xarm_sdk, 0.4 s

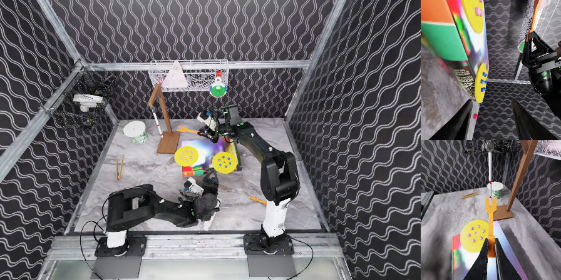R 430 -22 234, 26 87 -43, 96 -29 0, 12. L 255 -80 134, 97 -22 -11, 10 -2 99, 60. Camera -126 -70 867, 63 0 -78, -1 -100 -1
right.set_servo_cartesian([430.2, -22.5, 233.6, 179.9, -64.8, 73.4])
right.set_gripper_position(111)
left.set_servo_cartesian([254.5, -80.1, 134.2, 96.1, -0.1, 77.1])
left.set_gripper_position(567)

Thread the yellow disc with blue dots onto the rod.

right.set_servo_cartesian([430.2, -22.4, 233.6, 180.0, -64.8, 73.2])
right.set_gripper_position(0)
left.set_servo_cartesian([250.1, -99.0, 127.9, 98.0, -0.7, 75.2])
left.set_gripper_position(565)
